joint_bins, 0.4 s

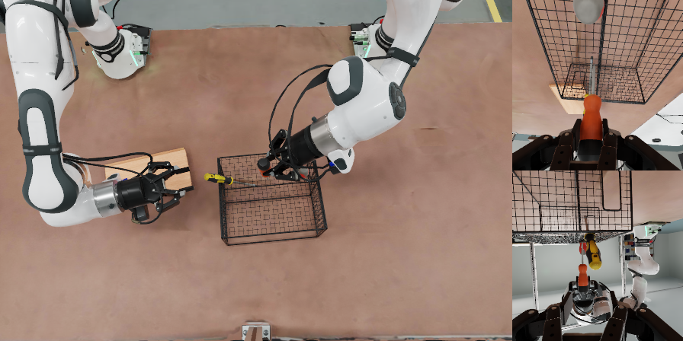R joints 24 41 -21 -94 92 78 48, 582 -162 260, -28 96 -7, -96 -28 3, 52. L joints -28 18 -8 -105 -50 142 -97, 562 47 287, 9 -67 -74, 99 16 -3, 32. Camera 858 30 1040, -36 -1 -93, 1 100 -2

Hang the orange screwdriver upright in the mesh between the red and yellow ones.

128 128 128 128 128 128 128 147 128 128 128 129 128 128 128 1
